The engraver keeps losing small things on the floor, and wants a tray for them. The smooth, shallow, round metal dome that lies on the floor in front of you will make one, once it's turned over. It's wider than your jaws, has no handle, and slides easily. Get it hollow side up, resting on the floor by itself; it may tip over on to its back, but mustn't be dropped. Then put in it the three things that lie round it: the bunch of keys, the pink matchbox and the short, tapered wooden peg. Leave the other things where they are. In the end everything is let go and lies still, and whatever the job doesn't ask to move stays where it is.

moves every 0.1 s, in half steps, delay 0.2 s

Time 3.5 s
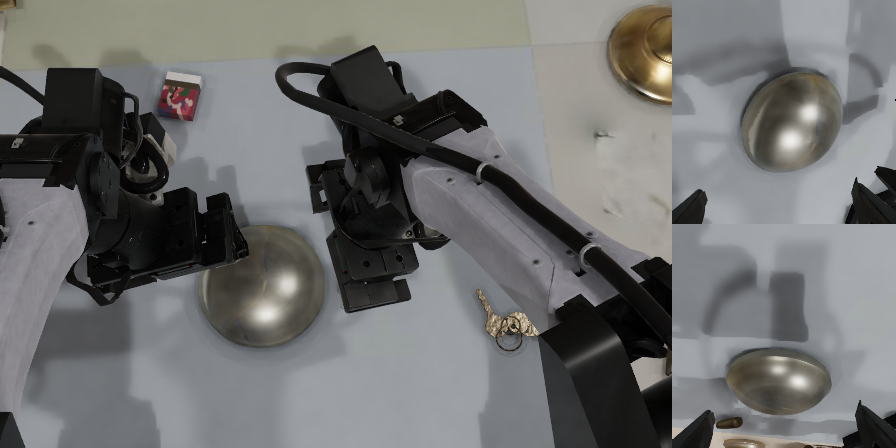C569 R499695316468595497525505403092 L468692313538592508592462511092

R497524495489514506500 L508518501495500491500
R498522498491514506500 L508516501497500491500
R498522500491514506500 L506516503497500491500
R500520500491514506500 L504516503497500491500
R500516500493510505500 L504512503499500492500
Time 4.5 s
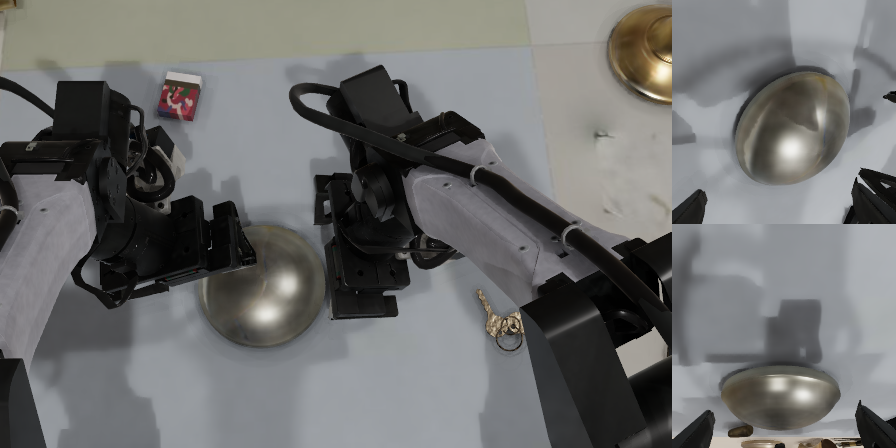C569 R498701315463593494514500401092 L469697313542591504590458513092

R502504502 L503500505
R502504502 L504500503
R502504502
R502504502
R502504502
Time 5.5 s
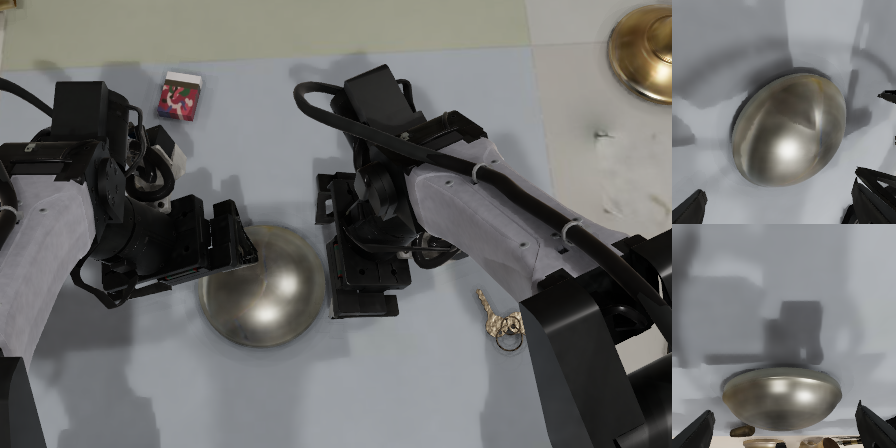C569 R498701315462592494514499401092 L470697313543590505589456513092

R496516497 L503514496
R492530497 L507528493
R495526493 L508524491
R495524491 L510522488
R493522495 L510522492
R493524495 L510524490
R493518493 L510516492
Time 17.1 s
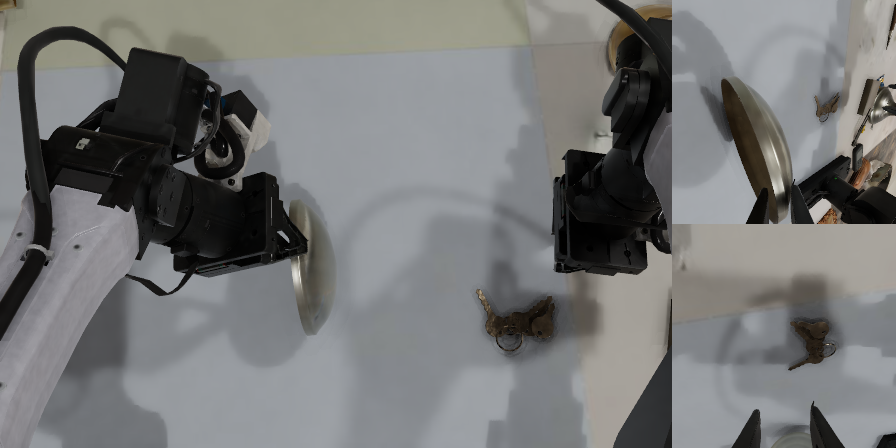C569 R553686315489599496492495400030 L492679312555583506583445496012

R543466512509496483500 L497534508512506559490
R541468509509496485500 L493540507512506561490
R537468509507498485500 L490542508512506561490
R535468508506498487500 L486544510513506561490
R533470510506498487500 L480552509515506564490
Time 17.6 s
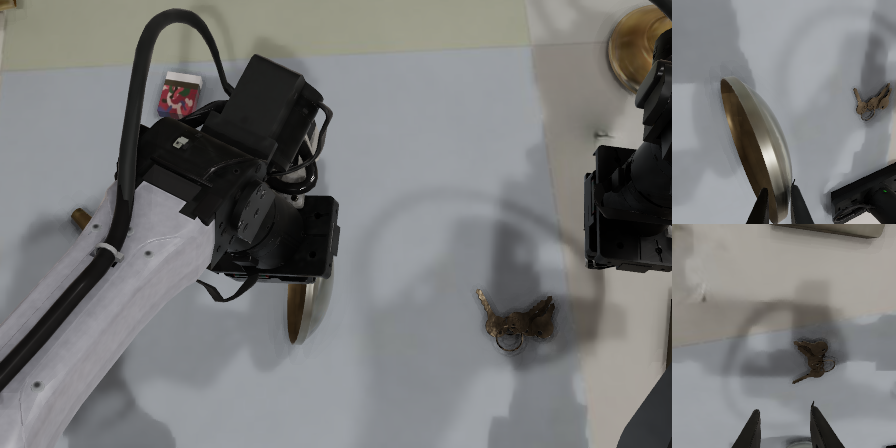C569 R559684315493600497490496401030 L495682310531595506594470485012

R533472508506496487500 L472560507514506568490
R525476508506496489500 L464566506514504572490
R519476507506496491500 L461566503513504573490
R515476509506496491500 L465558504516506570490
R513476508506496491500 L470550507517508564490
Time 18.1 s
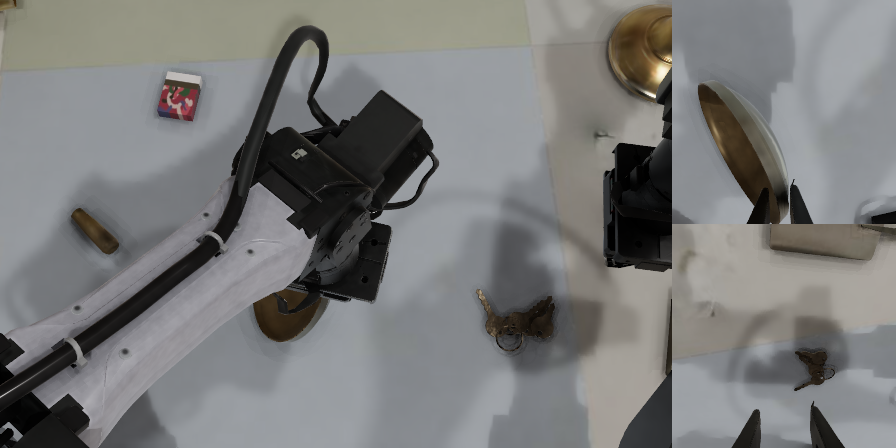C569 R563683315495600498489497401030 L497689309502599511597501475011

R513478508506496491500 L472544509519508562490
R513478508506496491500 L472542511519510562490
R513478508506496491500 L474538512521512563490
R511478508506496491500 L476534512522512561490
R511478508505496493500 L477524514521510544490
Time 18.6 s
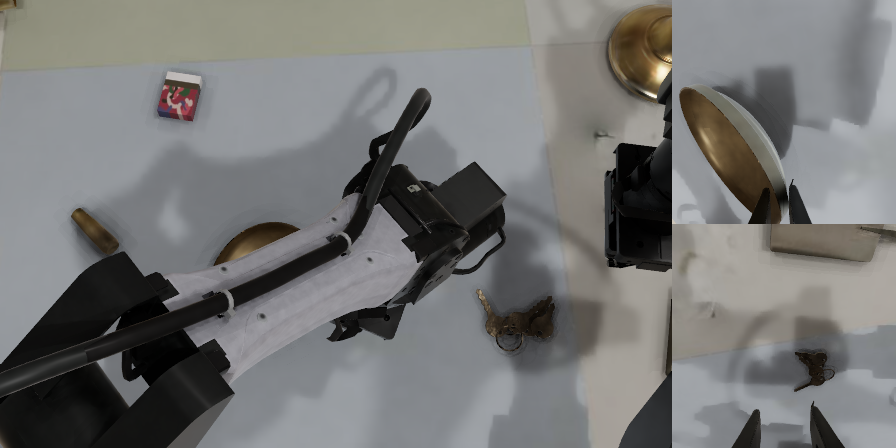C569 R563683315496600498489497401030 L495698307465592516586539467010

R509480506505496493500 L479518517519510540490
R507482505505496495500 L479516515518510538490
R507482505505498495500 L479520513517512542490
R507482505505498495500 L482514511516510533490
R507482505505498495500 L486514512514508525490
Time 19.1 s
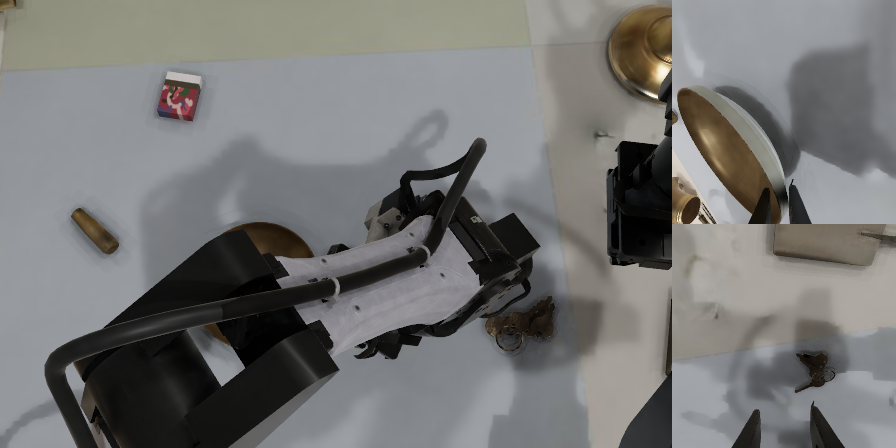C569 R563682315497600498490498401030 L493702307446581523573558465010

R507482505505498495500 L488516512511506516490
R507482505505498495500 L488522510510506514490
R507482505505498495500 L488522508510506514490
R505484505505498495500 L489520506508506514490
R504488503 L489520506506504513490
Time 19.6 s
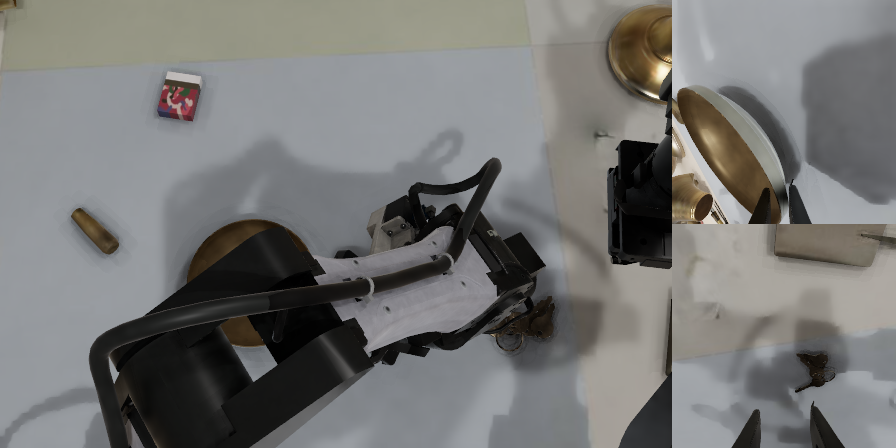C569 R564681316498600498491498400030 L492703308442577526569563465010

R502492502 L489518504506504511490
R500496500 L489518502506504511490
R500496500 L489518502506504511490
R500496500 L489518502506504511490
R500496502 L489518502504504511490
R500496502 L489518502504504511490
R500496500 L489518502504504511490
R500496500 L489518502504504511490
R500496500 L489518502504504511490
R500496500 L490516500505504509490
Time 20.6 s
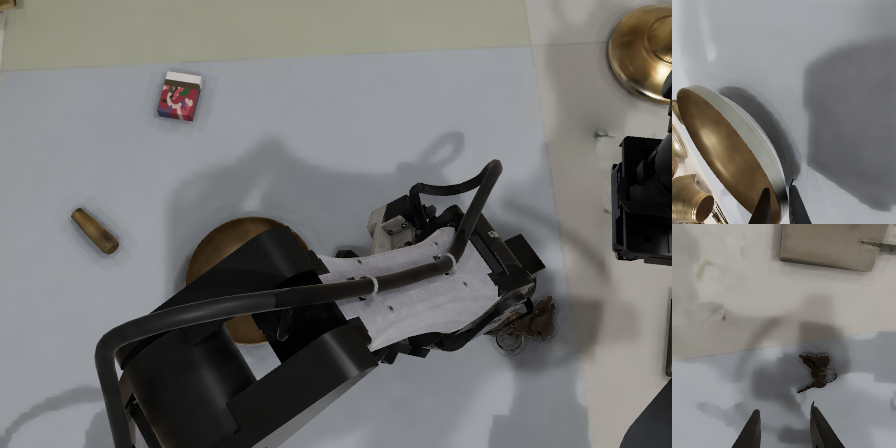C569 R564680316499600499491499400030 L492703308441576527568565466010

R500496502 L491514496501502506490
R500496502 L491512494
L491512494
L491512494
L491512494
L491512494
L491512494
L491512492
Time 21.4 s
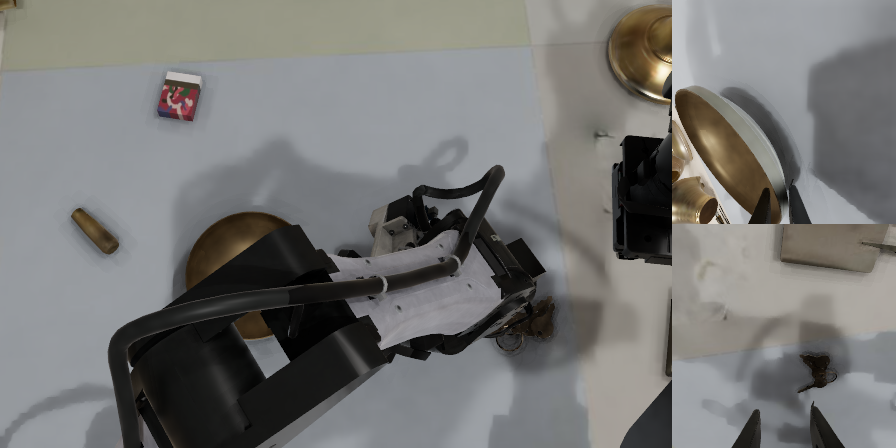C569 R564680316499600500491500400030 L492704309440574530566567466010

L493510493
L495508493
L495508493
L495508493
R500500500500500500540 L495506491498498502526
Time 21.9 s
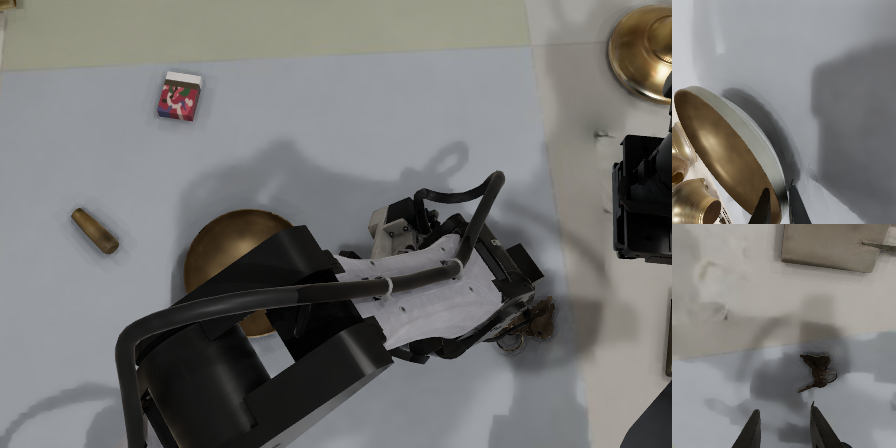C569 R564680316499600500491500400030 L491704310439573532564569466010

R500500500500500500540 L495506493498498502526
R500500498500500500533 L507478485494498497518
R500500500500500500516 L519442483495500493500
R500500500500500500508 L536416482496500487500
L541424497503500482500
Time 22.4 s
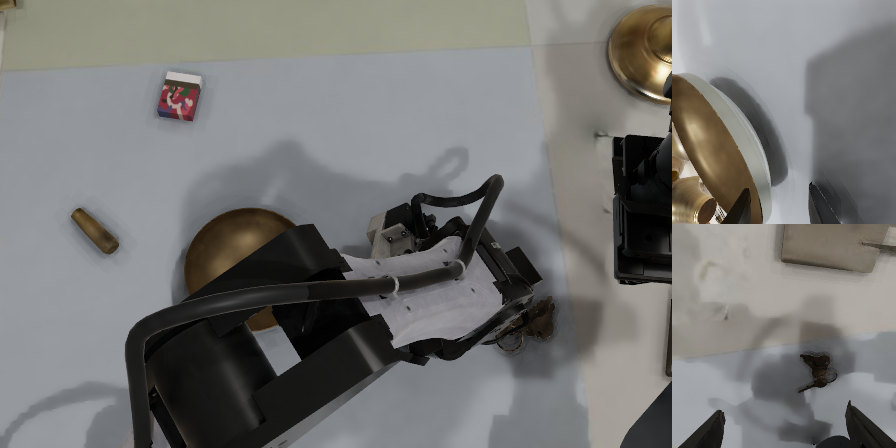C569 R564680316499600500491500400082 L491706307438573528564568465035

L533414506502496468500
L515404505493494462500
L511412506494496466500
R478518484 L493430515497490469500
R459534470 L473452517498484475500
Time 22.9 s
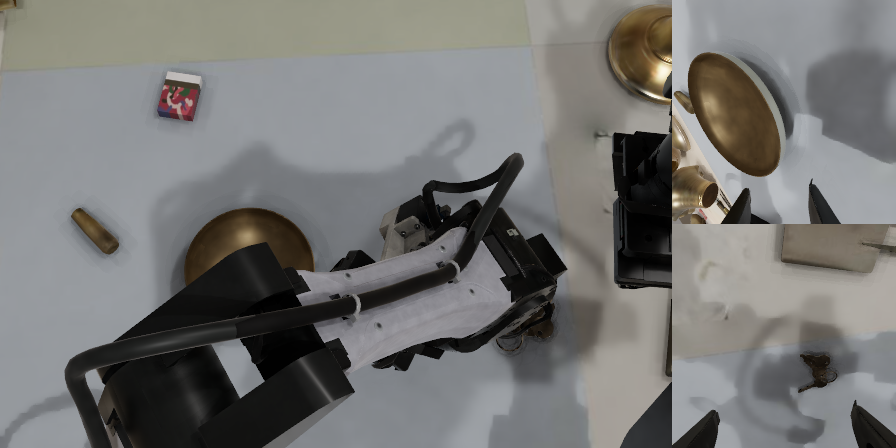C569 R564680316499600500491500400086 L495693305448583522574556464035

R447546456 L462460518498480477500
R444556451494504501500 L446468519500474478500
R442560449493506503500 L435478521502470478500
R457550458493508503500 L445482515503476484500
R460548460494508501500 L440482516503474484500
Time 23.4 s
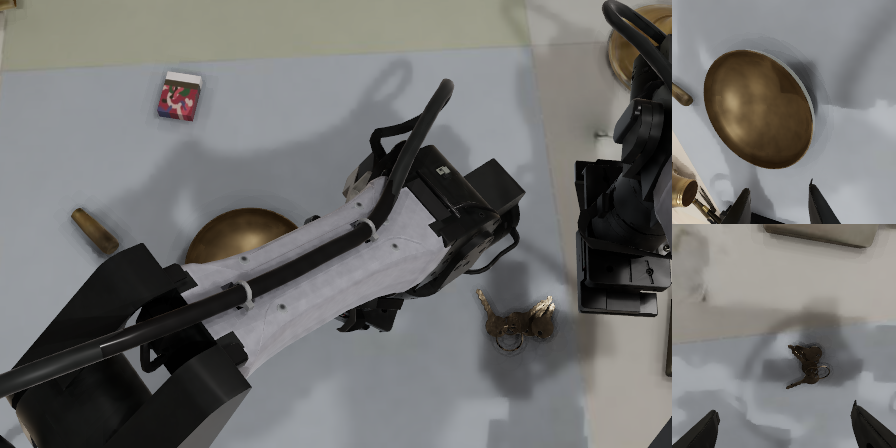C569 R555686310500600502494502400086 L488690309458590513587544477035

R456554462496508501500 L436484519505470483500
R457564458494506501500 L420484524505462481500
R465566459494508501500 L419484524506460479500
R472562465492508501500 L419486522506460479500
R476558465492508501500 L421488521506462479500
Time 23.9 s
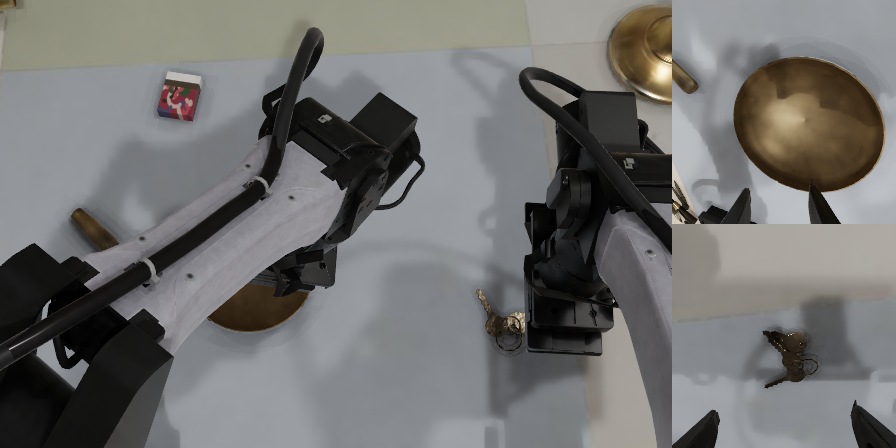C569 R547694305500600502494502400086 L475691314466594505594534503035

R485556471494508501500 L423488521504462478500
R490558474492506501500 L424488519504462478500
R494554475492504501500 L423488521506462479500
R496554475490504500500 L425488519506464479500
R497554473488504500500 L425486519508464479500
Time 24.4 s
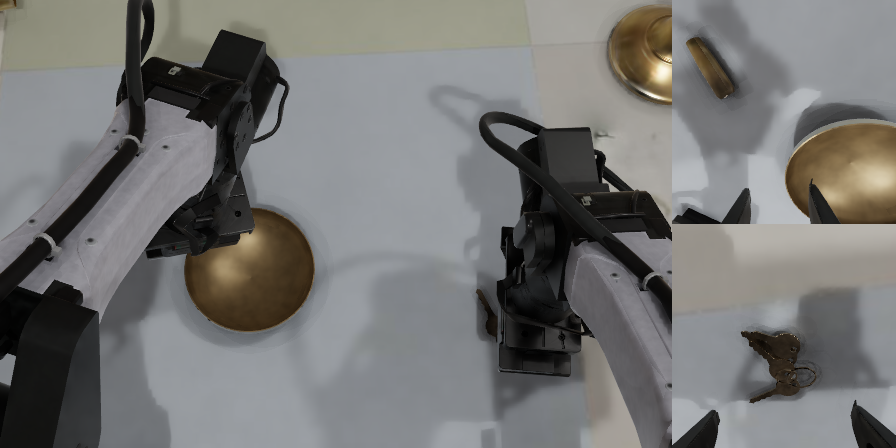C569 R544702303500600504492504400086 L458693319478598498592521534035

R497554473488502500500 L429486524508464479500
R497554471488502500500 L430492526508462479500
R497550469488502500500 L436494531508466479500
R497542469488502500500 L454492530509476483500
R497532471488502500500 L471498525508484487500
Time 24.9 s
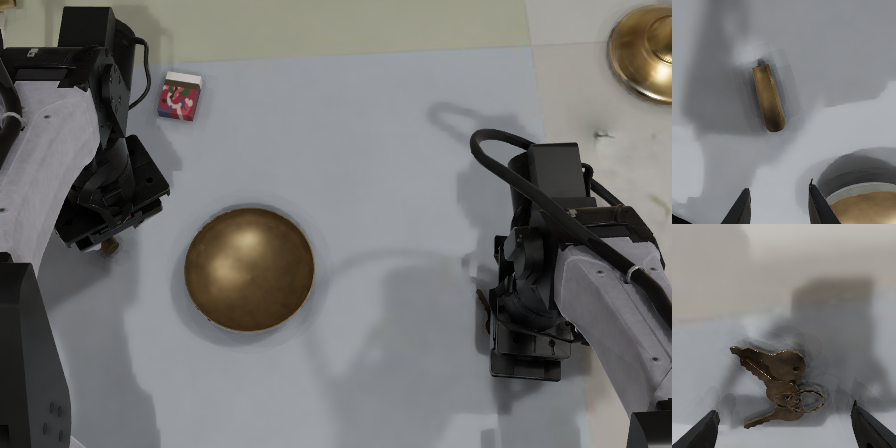C569 R544708303500600504492504400086 L444695321491599495580511559035

R497526473490502500500 L482504523508490491500
R498524475490502500500 L482508519507490493500
R499524473490502500500 L481508513505490495500
R499524473490502500500 L483506505503492496500
R499524473490502500500 L486508500501492496500
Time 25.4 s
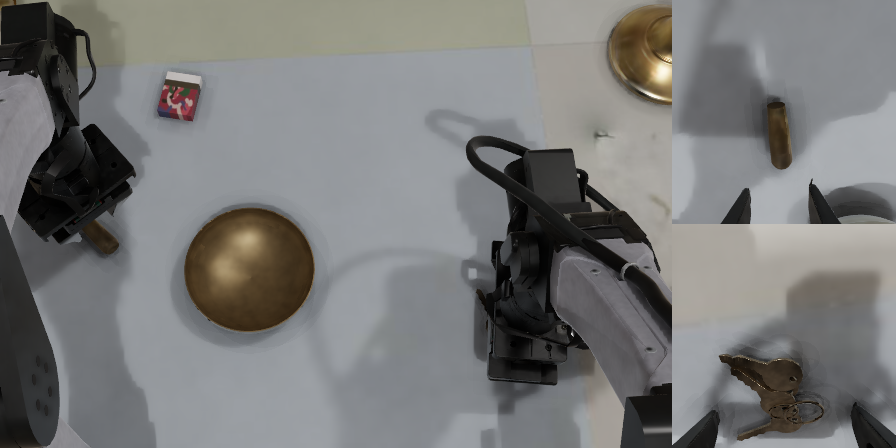C569 R543710303500600503492503400086 L439699326498600498573503568035

R498524475490502500500 L486508498501492496500
R498524475490502500500 L487510496501492496500
R498522475490502500500 L487510494498492498500
R498522475490502500500 L489506492498494498500
R498522475490502500500 L491502492
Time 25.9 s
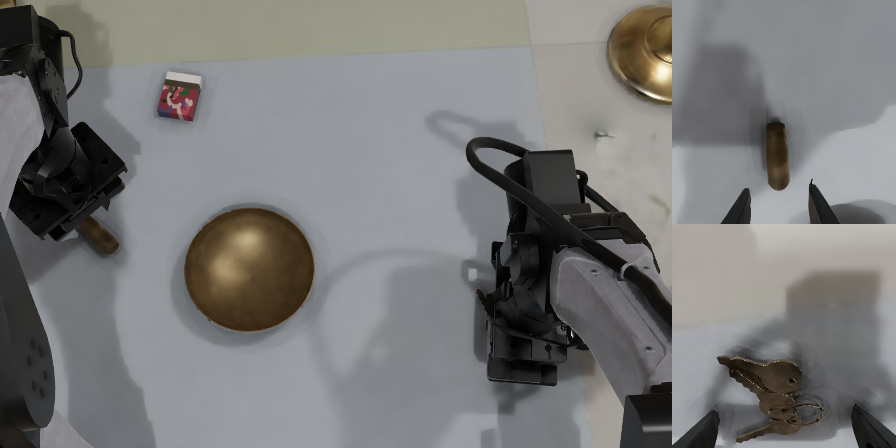C569 R544710303500600503492503400086 L437702327500600499570500571035

R498522475490502500500 L491498492
R498522475490502500500 L491496492
R498522475490502500500 L492496490
R498522475490502500500 L491494492
R498522475490500500500 L495494493
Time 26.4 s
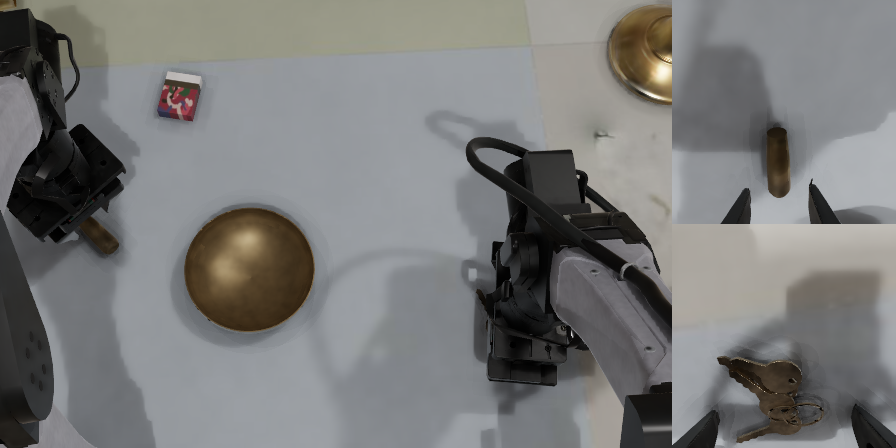C569 R544710303500600503491503400086 L437703327501600499570500572035

R498522475490500500500 L497494495
R498522475490500500500 L497494495
R498522475490500500500 L497494495
R498522475490500500500 L497494495
R498522475490500500500 L497494495
R498522475490500500500 L497494495
R498522475490500500500 L497494495
R498522475490500500500 L498494498
R498522475490500500500 L498494498
R498522475490500500500 L500494500
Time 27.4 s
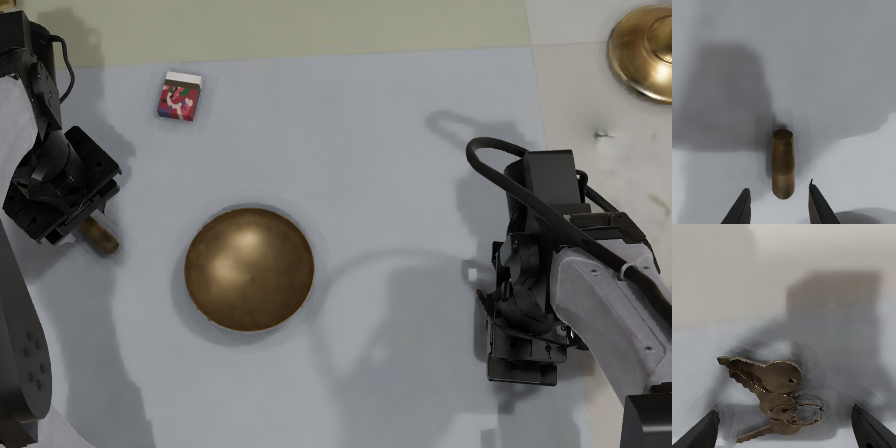C569 R544710303500600503491503400086 L436703327501600499569500573035

R498522475490500500500 L500494500
R498522475490500500500 L500494500
R498522475490500500500 L500494500
R498522475490500500500 L500494500
R498522475490500500500 L500494500
R498522475490500500500 L500494500
R498522475490500500500 L500494502
R498522475490500500500
R498522475490500500500
R498522475490500500500
R498522475490500500492 L500500502500500500519
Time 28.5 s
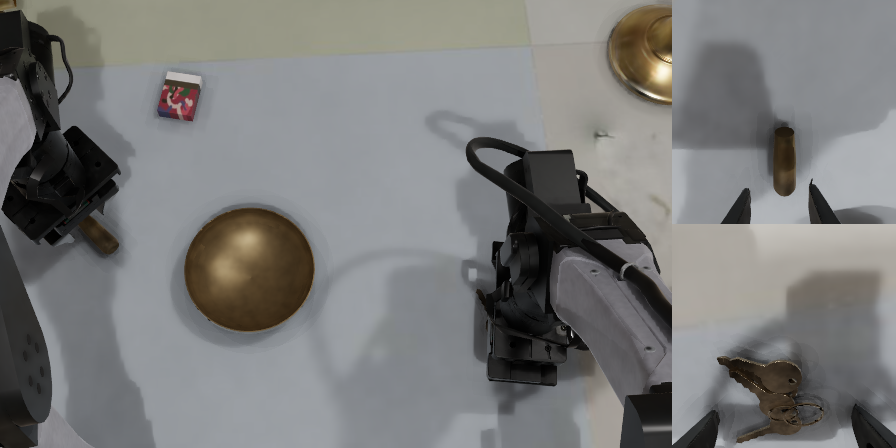C569 R544710303500600503491503400086 L436702326501600499569500573035

R498522475490500500492 L500498502500500500519
R498520477492502501485 L502510500500500500509
R498520479492502501485 L502522498
R499520482494502501485 L505530497
R499518486494500501485 L504532499
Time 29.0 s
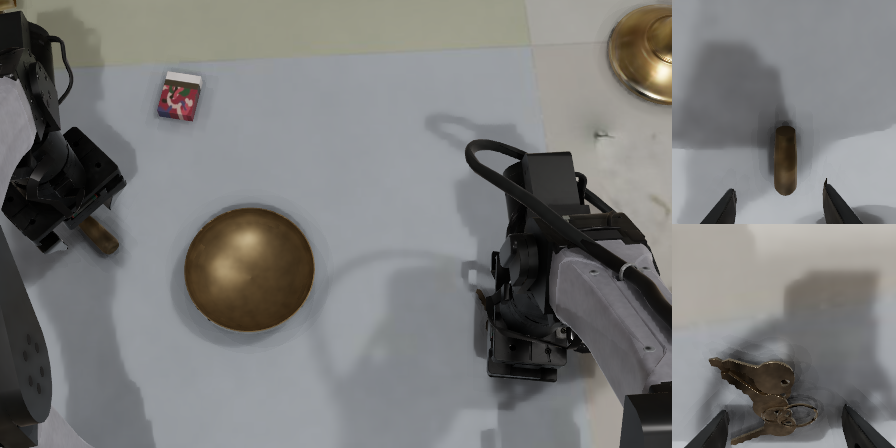C569 R543711301500600502491502400066 L436703326501600498569501573053

R499518486494500501485 L506532499
R498518489496500501485 L506534499
R499516492496500499485 L506534499
R497514491498500500485 L506536499
R499514492496500499485 L507534497
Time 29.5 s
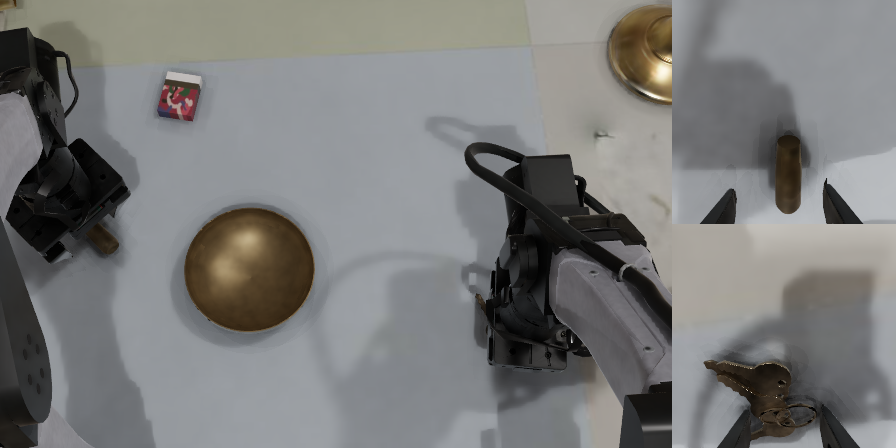C569 R543711301500600500491500400042 L436707326501600501569499573053

R499514492496500499492 L507530497
R499484492496496499492 L504524499
R499454492496490499492 L504520499
R498432500500486500490 L506520499
R492414521510482502490 L506520499
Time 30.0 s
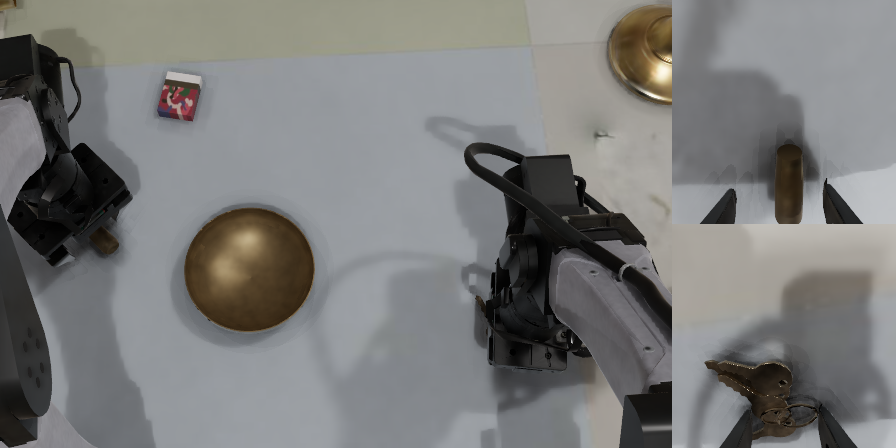C569 R543710299500600497491497400041 L436709325501600500569499573053

R486412522510480502490 L506520499
R482418519508478501490 L504520499
R457442523508478501490 L506520499
R435464525506476501490 L504516499
R425478521502480500490 L504512501
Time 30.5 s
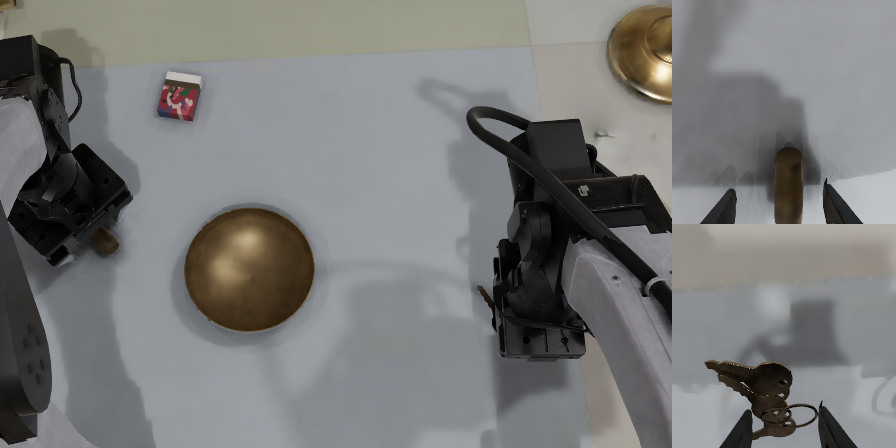C569 R541694300500600498502498400041 L436709325501600500569500573053

R424488519500486500490 L502512500
R420496518498490500490 L502512500
R420498518500492500490 L502512500
R419498520500492500490 L504512501
R417498522500492500490 L504512501
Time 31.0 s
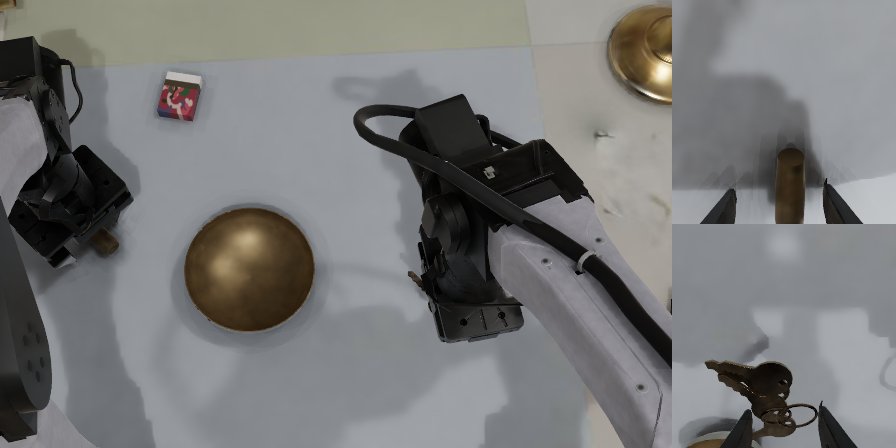C569 R524690303501600499522499402041 L436710325501600499568500573053

R417498524502490502490 L502510498
R415500523502490502490 L502508500
R415500523502488500490 L502508498
R413500523500488500490 L502506498
R413502523500488500490 L502506498
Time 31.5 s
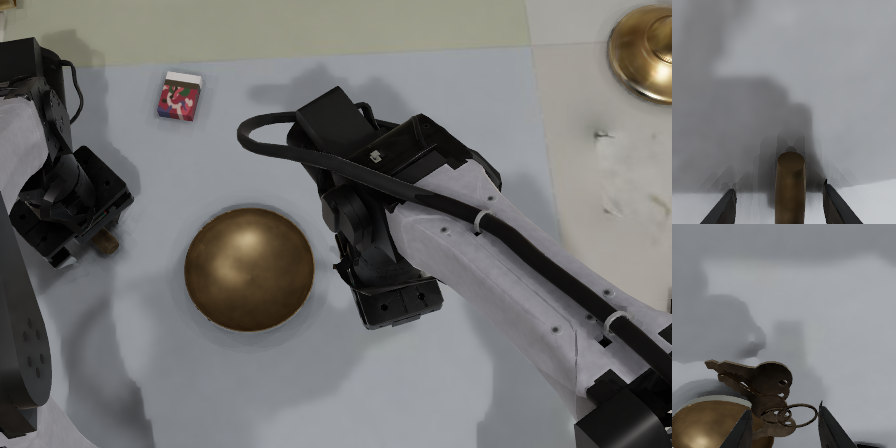C569 R507690306501600499533499406041 L436710325501600499568500573053

R415502521500488500490 L502506500
R418502518500488500490 L502506500
R420516516500486500490 L502506500
R426530515498484500490 L502506500
R435538513498484498490 L502506500
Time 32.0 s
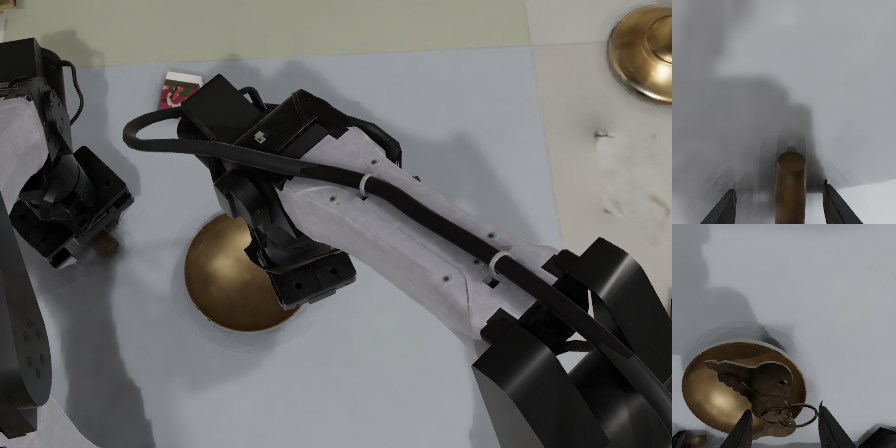C569 R490690311500600500543500410041 L436710325501600499568500573053

R457528511500488500490 L502506500
R475530506500490500490
R489534506500492500490
R493542503498492500490
R501546496497492495490
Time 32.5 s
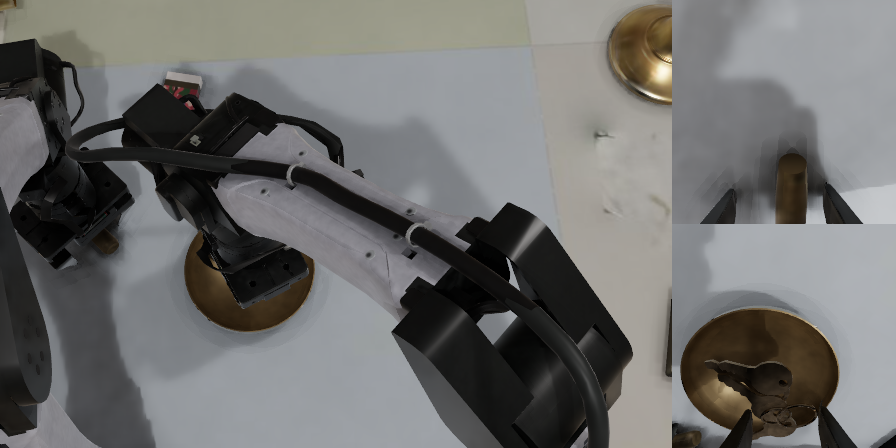C569 R480696313499600500549501413041 L436711325501600498568501573053

R508546489495492495490
R508544489495492493490
R508542489495492493490
R508540489495494495490
R508540489495494495490
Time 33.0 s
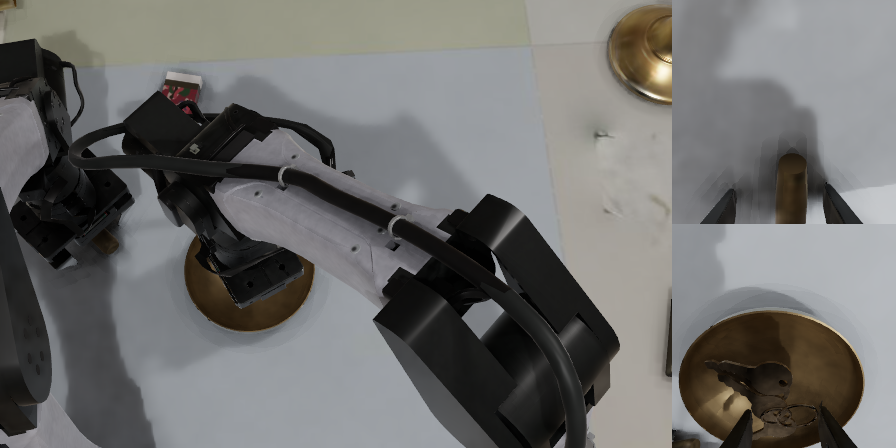C569 R479700314498600501552502414041 L436711325501600498568501573053

R508538487495494493490
R508532487495494493490
R510528488495496493490
R508524489495496495490
R508522491495496495490
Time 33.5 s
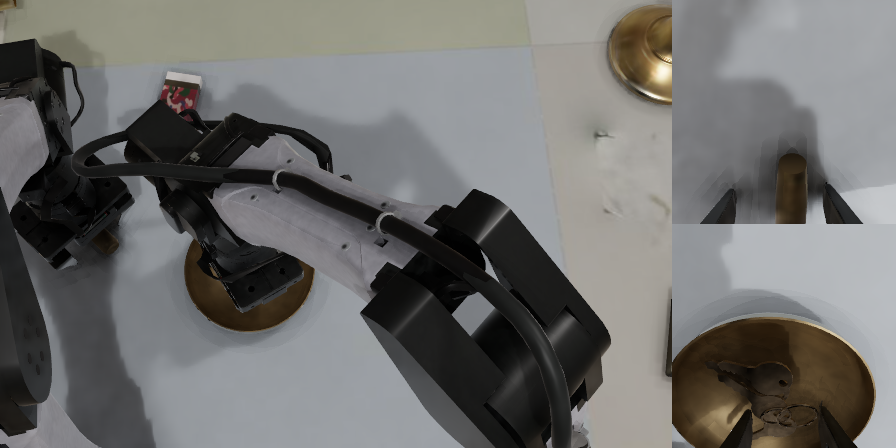C569 R479703313498600501554502416041 L436711325501600498568501573053

R508522491495498495490
R508522491495498495490
R508522491495498495490
R508522491495498495490
R508522491495498495490
R508520491495498495490
R508518491
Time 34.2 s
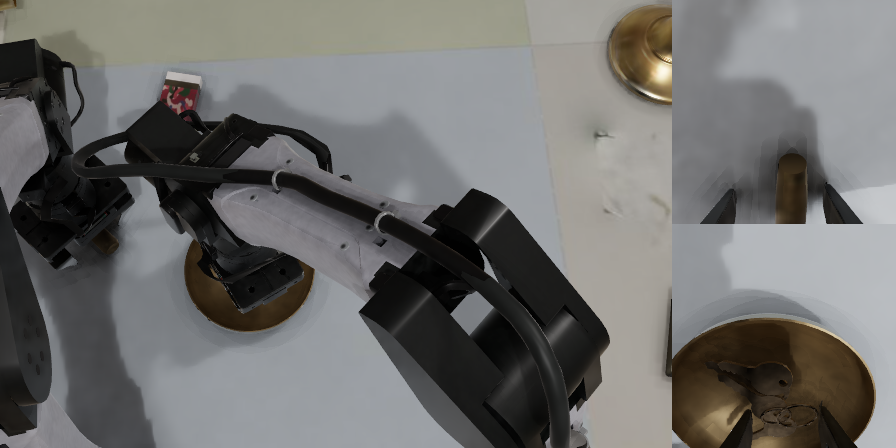C569 R479704313499600501554501416041 L436711325501600498568501573053

R505510495
R503508494
R503506496
R503506496
R503506496
R503506496
R503506496
R503506496
R501506496
R500504498
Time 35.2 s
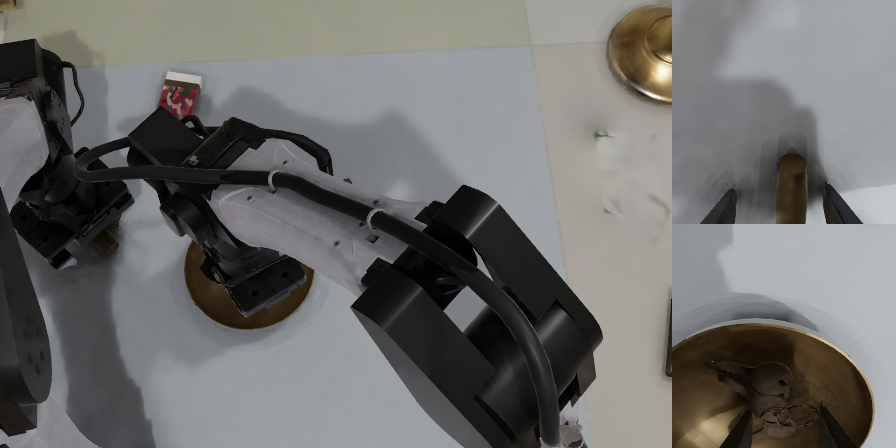C569 R480706313501600499555499416041 L436711325501600498568501573054

hold
hold
R500502498500500500514 L502502500500500500492
R500502498500500500511 L502502500500500500492
R500500498500500500507 L502502500500500500485
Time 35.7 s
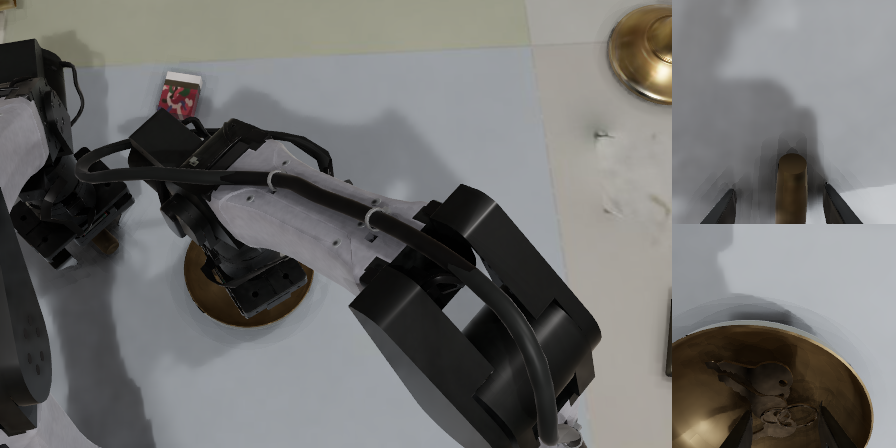C569 R480706312501600499555499416045 L436711325501600499568500573050

L502502500500500500485
L502502500500500500485
L502502498500500500485
L502502498500502500485
L502502498500502500486
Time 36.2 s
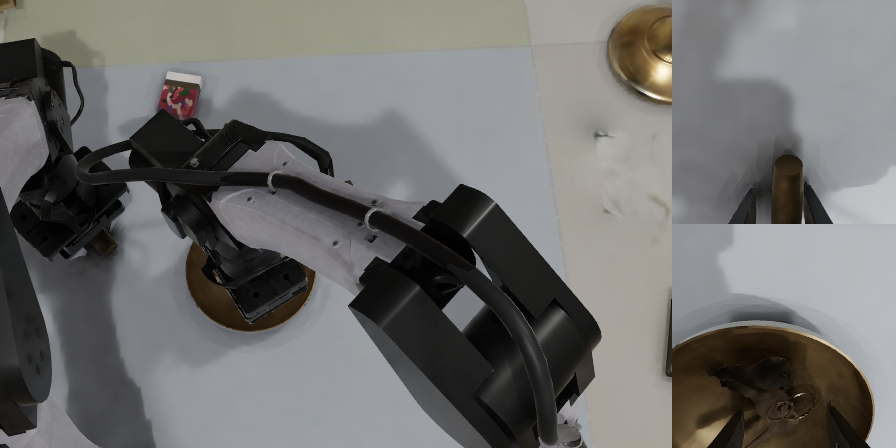C569 R480706312501600499555499416052 L436711325501600499568500574022

L502502498498502500488
L502502498498502500488
L502500498500502500492
L502502498500502500492
L502500498498502500492
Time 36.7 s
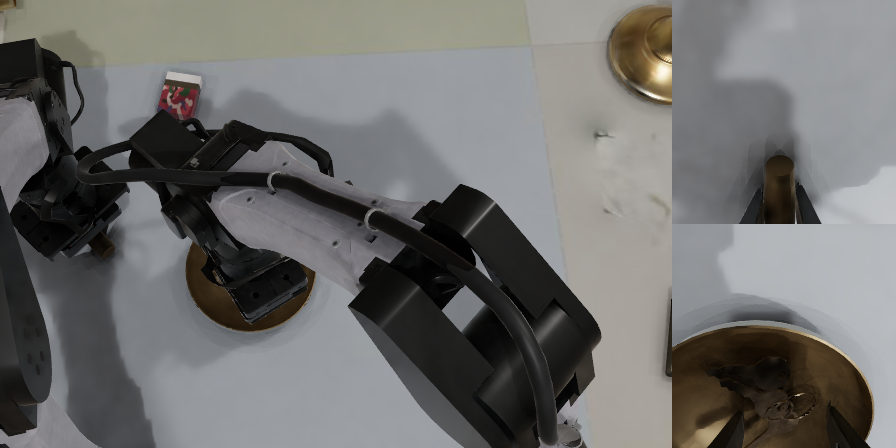C569 R480706312501600499555499416052 L436711325501600499568500574018

hold
R500472500
R500446500
R501418504
R493396515508500510500
R493384519512500512500
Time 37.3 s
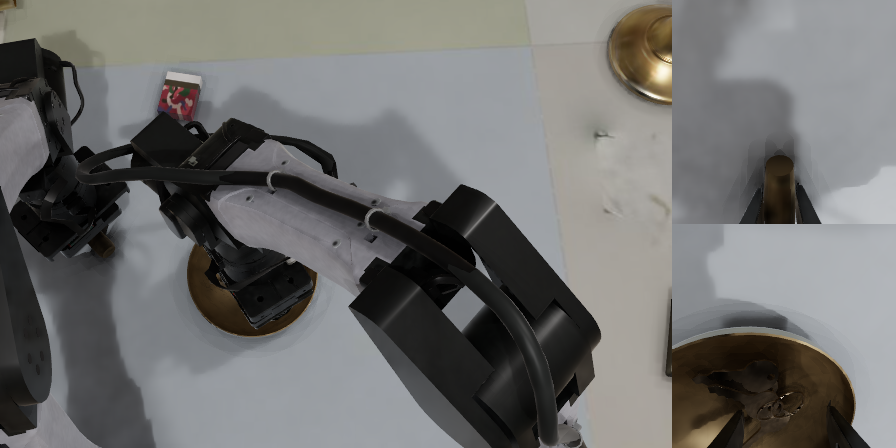C569 R483705310505600495555493417052 L436711325501600499568500574019

R518402513512500512500
R545426508510500512500
R560446503507500507500
R572462496 L502470500500508500490
R566472493 L502440502500514500490
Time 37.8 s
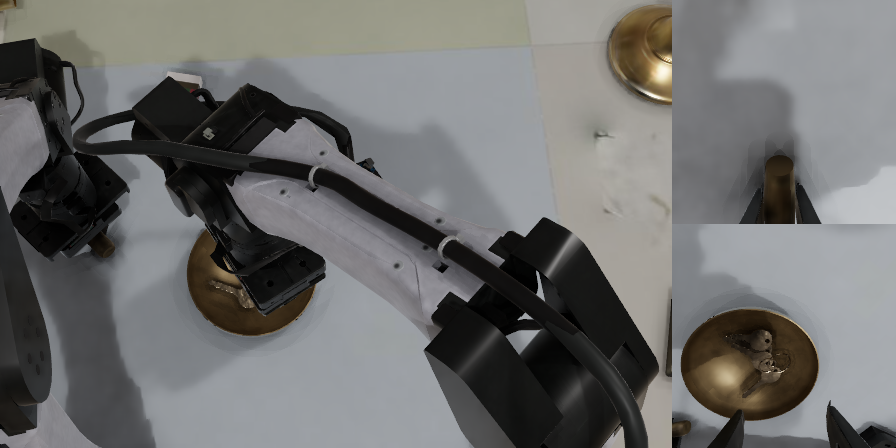C569 R487689310502600498555498417052 L436711325501600499568500574019

R565474491 L498418512506520501490
R564474493 L504400525516526503490
R564474493 L514390523520532502490
R554478495 L515406521520530502490
R550478493 L534432512518534501490
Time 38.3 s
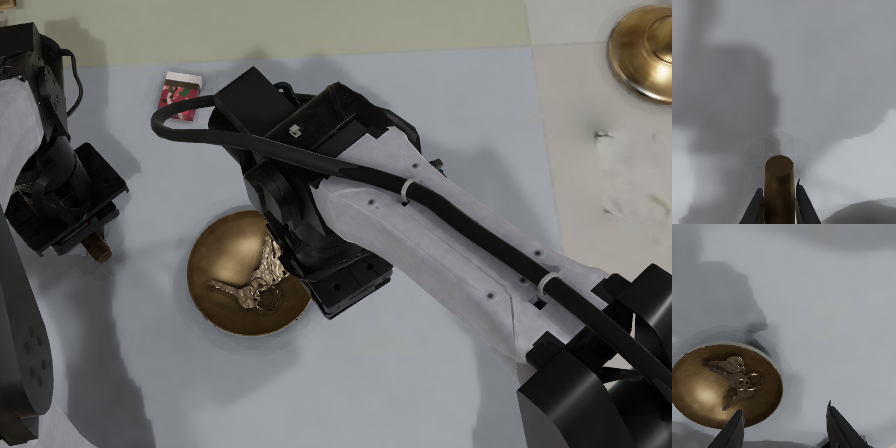C569 R501685308501600498555498416052 L439700322503600491576504564018

R552480493 L555454500514538502490
R544482494 L551464497512530502490
R541482497 L553472487512530500490
R541484495 L559482476508530499490
R538484494 L555486475506528499490
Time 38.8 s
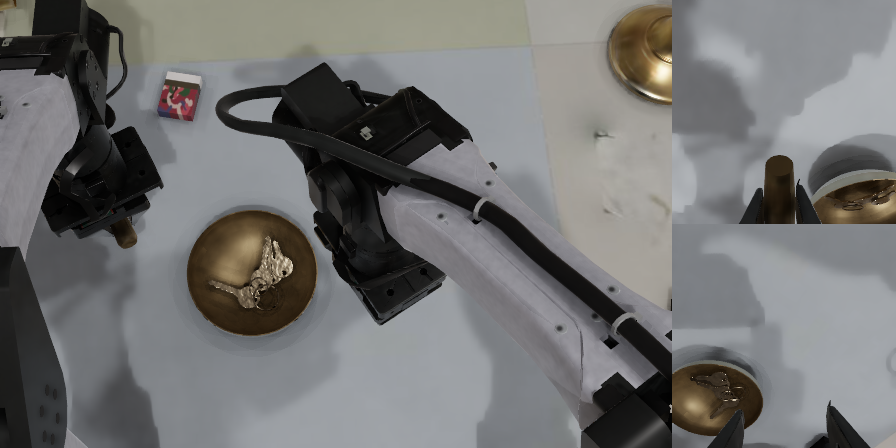C569 R509683306501600498555498417052 L449693323501600496589501546018

R538482494 L557486476506528499490
R542482493 L561486474506530499490
R538484494 L555486477508528499490
R538484494 L553500477508530499490
R538486493 L551512477506530499490
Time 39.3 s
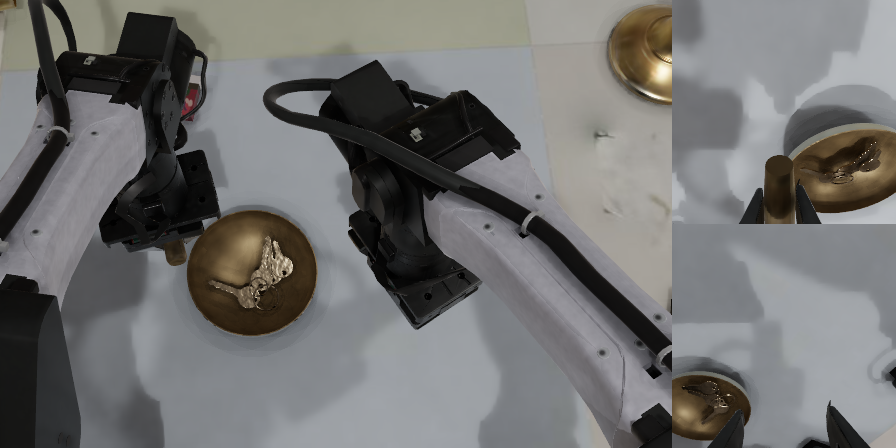C569 R517682305501600498555498416052 L463693318500600496597501524018

R536488494 L542512483506526499490
R525488496 L522520492506518499490
R519490497 L504528499506512499490
R517490497 L499532496504510499490
R517490497 L497530495502510500490
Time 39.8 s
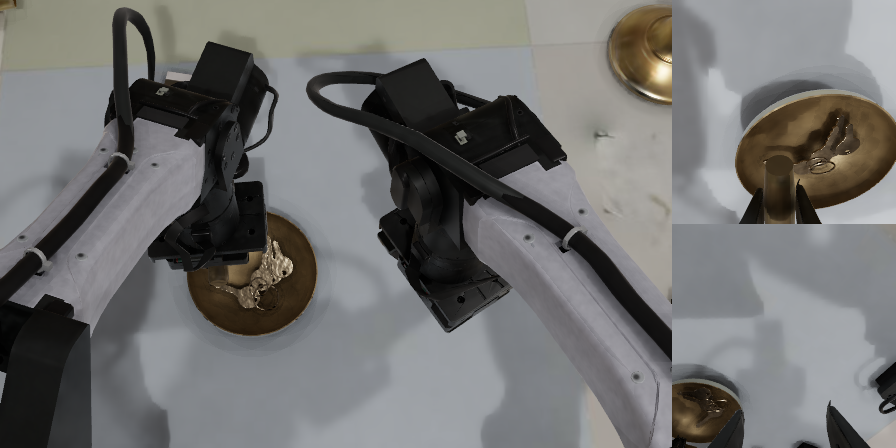C569 R521681304500600499555499417052 L471697316500600497600500509018

R515490497 L497526495500508500490
R513490496 L499522496502506500490
R513490498 L498518498502506500490
R513490498 L499518496502506500490
R513490498 L496518497502506500490
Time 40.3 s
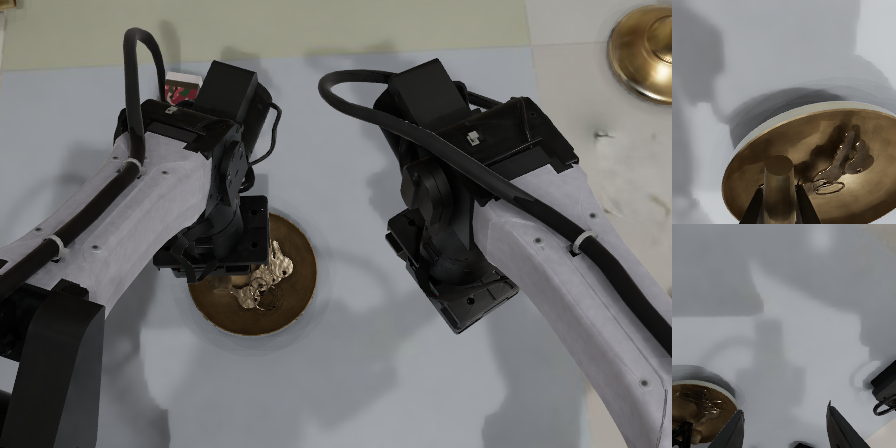C569 R523681304500600498556499417052 L471703315500600497600500504018

R511490498 L496516497
R511492498 L496510497
R509492497 L496506499
R509492497 L496502497
R509492497 L496502497
